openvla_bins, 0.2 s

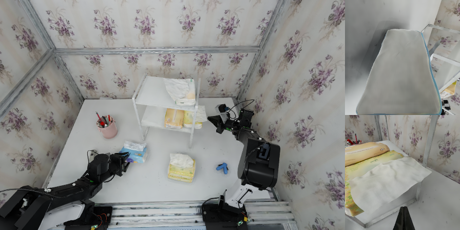R 202 19 886, -76 -29 59, 62 -59 52, 0. L -230 220 860, 49 -28 83, 5 -94 -34, 39. Camera 870, 1 -64 -77

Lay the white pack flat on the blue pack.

128 128 128 128 128 128 0 128 129 128 127 128 128 92
